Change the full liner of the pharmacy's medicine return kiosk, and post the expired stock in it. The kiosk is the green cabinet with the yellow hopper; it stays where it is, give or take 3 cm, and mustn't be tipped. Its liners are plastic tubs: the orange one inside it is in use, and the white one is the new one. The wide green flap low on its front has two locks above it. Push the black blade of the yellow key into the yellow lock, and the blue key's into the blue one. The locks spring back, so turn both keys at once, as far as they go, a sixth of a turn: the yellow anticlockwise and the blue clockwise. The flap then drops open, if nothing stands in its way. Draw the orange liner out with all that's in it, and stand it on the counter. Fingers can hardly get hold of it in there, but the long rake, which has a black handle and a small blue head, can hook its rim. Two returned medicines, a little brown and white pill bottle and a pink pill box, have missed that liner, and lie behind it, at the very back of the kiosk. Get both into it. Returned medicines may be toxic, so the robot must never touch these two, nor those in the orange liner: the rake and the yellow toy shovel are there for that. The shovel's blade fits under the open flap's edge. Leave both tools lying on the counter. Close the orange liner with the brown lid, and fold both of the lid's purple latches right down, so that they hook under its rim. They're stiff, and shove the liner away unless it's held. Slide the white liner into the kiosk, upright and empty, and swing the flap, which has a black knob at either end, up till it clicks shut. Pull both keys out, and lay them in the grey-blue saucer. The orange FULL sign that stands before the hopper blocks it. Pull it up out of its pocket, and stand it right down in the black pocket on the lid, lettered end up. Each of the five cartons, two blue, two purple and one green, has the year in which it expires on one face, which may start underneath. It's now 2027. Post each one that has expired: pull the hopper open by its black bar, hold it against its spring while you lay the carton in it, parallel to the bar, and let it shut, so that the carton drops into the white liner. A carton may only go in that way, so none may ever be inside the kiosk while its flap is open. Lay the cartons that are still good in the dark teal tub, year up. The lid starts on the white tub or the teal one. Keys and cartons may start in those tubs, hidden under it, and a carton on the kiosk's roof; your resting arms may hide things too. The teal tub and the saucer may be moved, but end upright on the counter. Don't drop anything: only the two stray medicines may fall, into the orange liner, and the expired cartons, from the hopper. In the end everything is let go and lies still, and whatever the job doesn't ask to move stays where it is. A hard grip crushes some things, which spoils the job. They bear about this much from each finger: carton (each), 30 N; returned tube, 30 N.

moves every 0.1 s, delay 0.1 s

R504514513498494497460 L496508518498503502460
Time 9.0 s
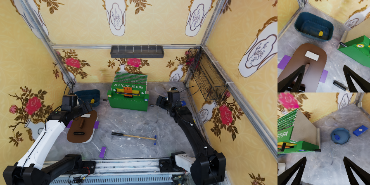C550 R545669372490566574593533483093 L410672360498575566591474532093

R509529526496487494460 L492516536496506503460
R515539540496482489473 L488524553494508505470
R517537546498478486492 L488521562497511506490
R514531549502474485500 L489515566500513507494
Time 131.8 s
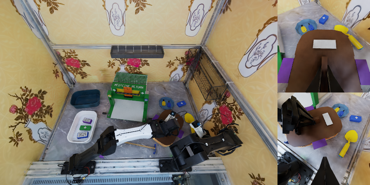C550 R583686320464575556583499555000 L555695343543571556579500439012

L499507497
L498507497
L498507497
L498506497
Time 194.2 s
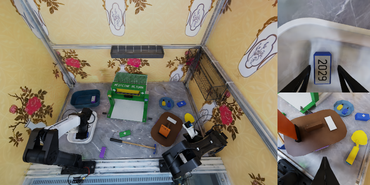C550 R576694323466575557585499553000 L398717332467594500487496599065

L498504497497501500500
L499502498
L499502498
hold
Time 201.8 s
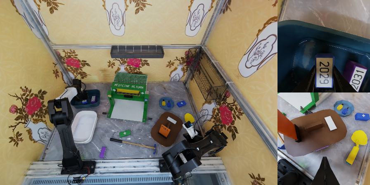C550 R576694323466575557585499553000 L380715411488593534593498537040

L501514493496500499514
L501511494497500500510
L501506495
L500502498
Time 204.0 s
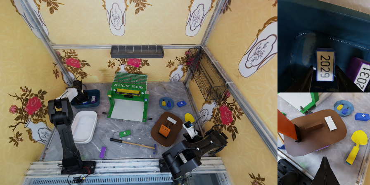C550 R576694323466575557585499553000 L382715407489595530593499536053

L524440453495504504500
L529468441489506505500
L535494430483508506495
L536503426480509506495
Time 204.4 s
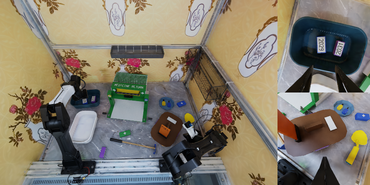C550 R576694323466575557585499553000 L390696396488594531595502531053

L534500428482509507494
L532495430484509507494
L531493430484509508494
L530494429484509508494
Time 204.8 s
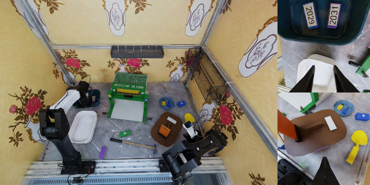C550 R576694323466575557585499553000 L404697376487598515598510518044

L530495428483508508494
L528496427483508508495
L527499433483507507500
L525503437483506506500
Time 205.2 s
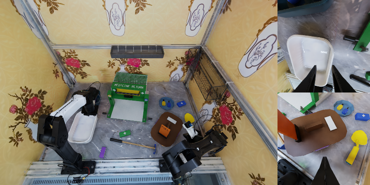C550 R576694323466575557585499553000 L417697358483599504599516504038

L512503454487502505500
L501501469491499504500
L494497482495497503500
L493496486496498503500
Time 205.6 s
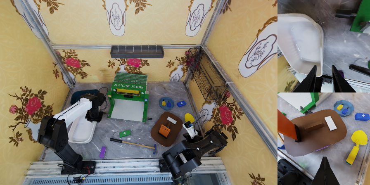C550 R576694323466575557585499553000 L424699347480598495598519496037

L493496486496498502500
L493496487497499502500
L494496489497499502500
L495497492
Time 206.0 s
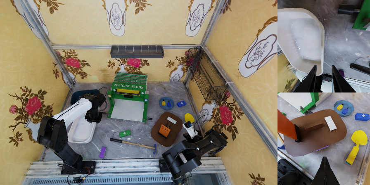C550 R576694323466575557585499553000 L423698345480598493598520497037

L497499496
L498500499
hold
hold
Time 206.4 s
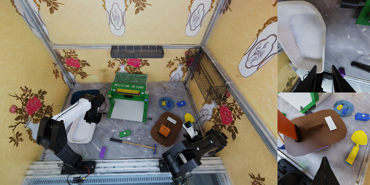C550 R576694323466575557585499553000 L423697344479597491598521497037

hold
L496511500501502500500
L494521499501504500500
L493525500501505500500
L496522506503505499500
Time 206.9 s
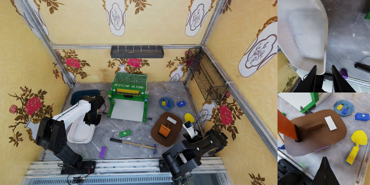C550 R576694323466575557585499553000 L420701341477597489597522497037

L499519511504504499500
L499519511504504498500
L499520510503503499500
L498522509502503499500
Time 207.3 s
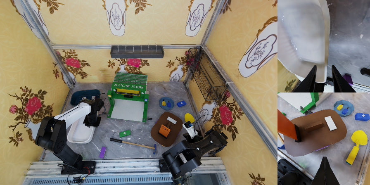C550 R576694323466575557585499553000 L419706341477597490597522495037

L500516509502502499500
L501512508
L502508507
L502507506
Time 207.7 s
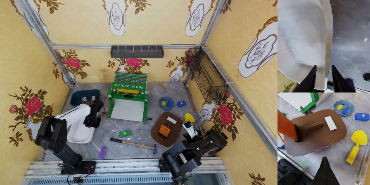C550 R576694323466575557585499553000 L418710342478597493598522496037

L502507504
L501507503
L501506503
L501503502
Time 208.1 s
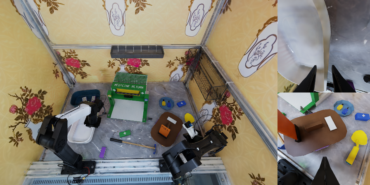C550 R576694323466575557585499553000 L418711343478597493598521495037

hold
hold
hold
hold
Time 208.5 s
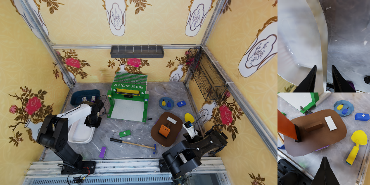C550 R576694323466575557585499553000 L418712343478597493598521494037

L500500500500500500463
L500500500500500500463
L500500500500500500485
hold
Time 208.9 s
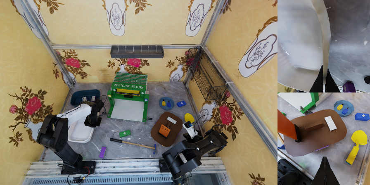C550 R576694323466575557585499553000 L418712343478597493597521493004

hold
hold
L500479499
L500458499502500500497
L509445497503508499497
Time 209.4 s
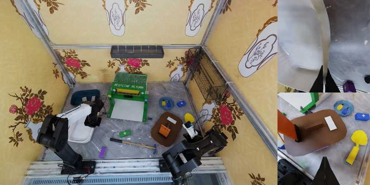C550 R576694323466575557585499553000 L418711343478597492597522493004

L517441494505516499497
L523449484503526500497
L526459478500532501497
L525464477499534502497
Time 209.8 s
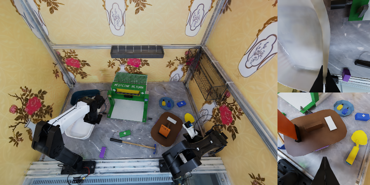C550 R576694323466575557585499553000 L424696342479598500596520479004

L525465479500535502497
L527467484502536501497
L528469487502537501497
L533478495502537501497
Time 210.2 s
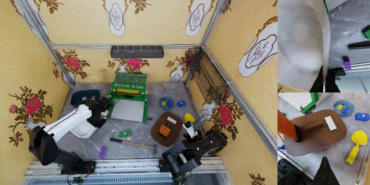C550 R576694323466575557585499553000 L434689336479598506581521446004

L538486502502537501497
L542492507503537500497
L545497511503537500497
L550502516503537499497
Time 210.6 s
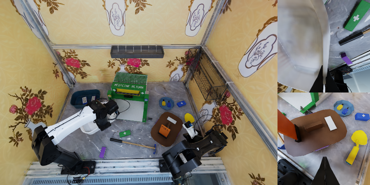C550 R576694323466575557585499553000 L445686334481597512555521419004

L555504521504538498497
L559508523504538497497
L562510523503539496497
L563510523503539495497
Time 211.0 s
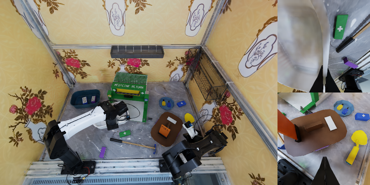C550 R576694323466575557585499553000 L459691338485597516522520405004

L564509524503538494497
L548503517503528494497
L532496510503518494497
L518498515503509494497
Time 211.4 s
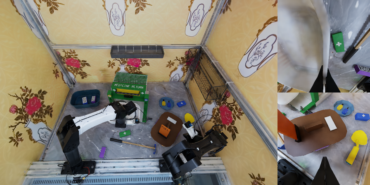C550 R576694323466575557585499553000 L472696344491597520492520402004

L514503523503504494497
L515508529502502494497
L515510532502501495497
L516505530503501494497
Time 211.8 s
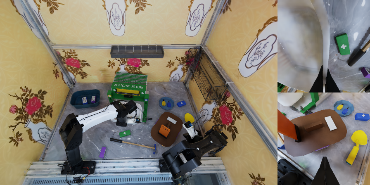C550 R576694323466575557585499553000 L473699347492597521487520403004

L517501526503502494497
L511504518503502496497
L506510511502502498497
L505508506
